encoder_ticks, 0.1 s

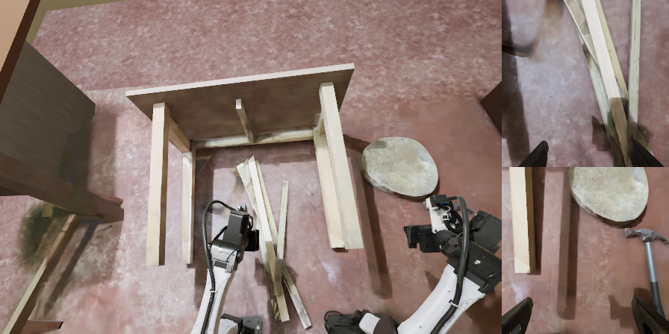R joints -41 91 112 -89 -18 -38, 272 -391 312, 49 -1 -87, 0 -100 1, 92. L joints -16 82 83 -71 -2 -10, 301 143 212, 34 -5 -94, -10 -99 1, 68. Camera 142 -3 1150, 40 11 -91, -3 -99 -14
1577,3078,3324,1034,1847,1621,92,1864,2985,2987,1243,2020,1937,68

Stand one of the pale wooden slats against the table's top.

1577,3078,3324,1034,1847,1621,92,1798,3029,2967,1285,1995,1875,66
